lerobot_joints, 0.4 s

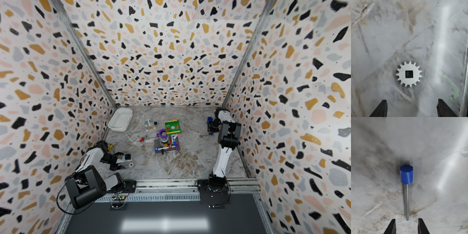R joints -12 124 98 -70 -12 71, 390 -353 55, -4 23 -97, -99 -12 2, 26. L joints 28 68 34 -67 23 111, 131 299 58, 4 -44 -90, -99 -14 2, 58. Camera -138 -48 898, 64 -2 -77, -1 -100 1
{"right_j1.pos": -11.8, "right_j2.pos": 124.3, "right_j3.pos": 98.3, "right_j4.pos": -70.2, "right_j5.pos": -12.1, "right_j6.pos": 70.7, "right_grip.pos": 28, "left_j1.pos": 27.8, "left_j2.pos": 67.6, "left_j3.pos": 34.2, "left_j4.pos": -67.2, "left_j5.pos": 22.9, "left_j6.pos": 111.3, "left_grip.pos": 62}

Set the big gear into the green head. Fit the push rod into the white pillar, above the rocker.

{"right_j1.pos": -11.9, "right_j2.pos": 124.4, "right_j3.pos": 98.2, "right_j4.pos": -70.1, "right_j5.pos": -11.8, "right_j6.pos": 70.9, "right_grip.pos": 28, "left_j1.pos": 29.5, "left_j2.pos": 68.5, "left_j3.pos": 33.0, "left_j4.pos": -66.1, "left_j5.pos": 26.7, "left_j6.pos": 113.7, "left_grip.pos": 64}
